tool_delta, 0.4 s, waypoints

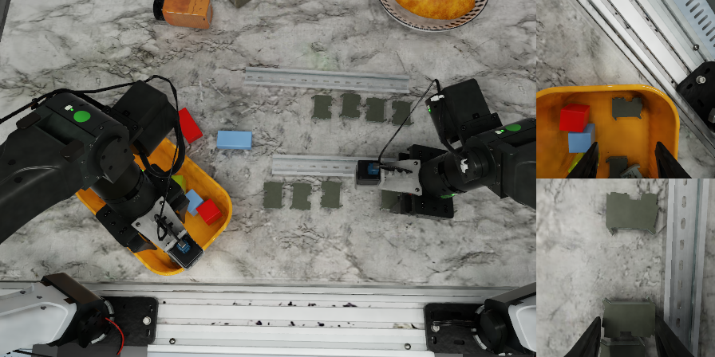R 168 686 189, -38 92 3, 5 -1 100, 46. L -182 620 123, 15 96 -24, -69 -8 -72, 50. Camera 712, -5 95 30, 100 5 0

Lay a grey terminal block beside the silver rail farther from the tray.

R501499500502500501490 L500499500499500500501
